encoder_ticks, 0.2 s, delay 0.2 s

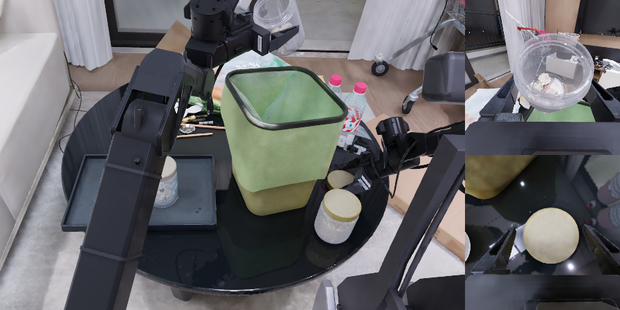R joints 7 156 -116 15 30 -47, 538 -157 23, 29 57 -77, 89 -45 0, 100. L joints -15 133 -103 -47 -37 -8, 578 76 423, 61 -78 13, -79 -62 0, 86. Camera -130 191 719, 73 -5 -68, -1 -100 6
2127,3825,728,2218,2394,1511,100,1876,3560,872,1512,1628,1962,86

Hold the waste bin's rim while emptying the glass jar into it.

2130,3779,750,2236,2390,1519,96,1876,3560,872,1512,1628,1962,63
